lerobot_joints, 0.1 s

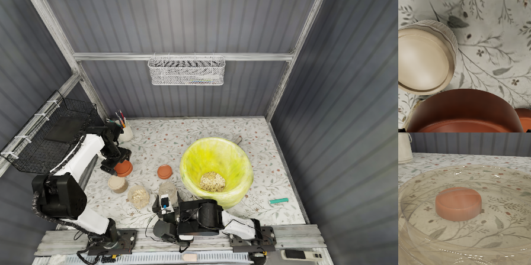R joints 88 134 49 69 78 15, 176 77 46, 99 16 -7, 16 -99 1, 93. L joints -2 92 80 -78 0 -67, 283 297 153, -1 0 -100, 91 -42 -1, 84. Camera -130 -71 883, 65 -1 -76, -2 -100 0
{"right_j1.pos": 87.7, "right_j2.pos": 134.4, "right_j3.pos": 49.1, "right_j4.pos": 69.3, "right_j5.pos": 78.5, "right_j6.pos": 14.6, "right_grip.pos": 99, "left_j1.pos": -2.3, "left_j2.pos": 91.6, "left_j3.pos": 80.5, "left_j4.pos": -77.8, "left_j5.pos": -0.3, "left_j6.pos": -67.1, "left_grip.pos": 89}

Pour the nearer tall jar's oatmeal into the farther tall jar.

{"right_j1.pos": 89.8, "right_j2.pos": 131.1, "right_j3.pos": 46.6, "right_j4.pos": 67.8, "right_j5.pos": 78.1, "right_j6.pos": 15.9, "right_grip.pos": 100, "left_j1.pos": -2.3, "left_j2.pos": 91.6, "left_j3.pos": 80.5, "left_j4.pos": -77.8, "left_j5.pos": -0.3, "left_j6.pos": -67.1, "left_grip.pos": 75}
